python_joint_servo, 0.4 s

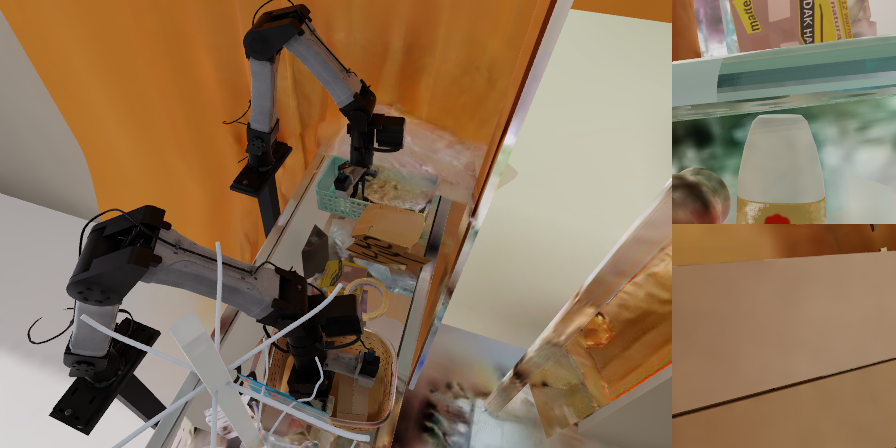R joints 24 117 77 -38 26 7, 405 -210 28, 34 -32 -89, 17 -90 39, 59. L joints 8 99 51 -38 23 105, 297 285 20, 14 -37 -92, -98 10 -19, 32. Camera 519 -435 820, -24 60 -77, 93 37 0
right.servo_j([0.419, 2.037, 1.339, -0.671, 0.448, 0.125])
right.gripper.move(0.059)
left.servo_j([0.141, 1.721, 0.898, -0.656, 0.406, 1.829])
left.gripper.move(0.032)

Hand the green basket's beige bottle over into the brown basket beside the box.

right.servo_j([0.478, 1.970, 1.642, -1.059, 0.323, 0.221])
right.gripper.move(0.060)
left.servo_j([0.140, 1.480, 1.049, -1.027, 0.416, 1.820])
left.gripper.move(0.020)
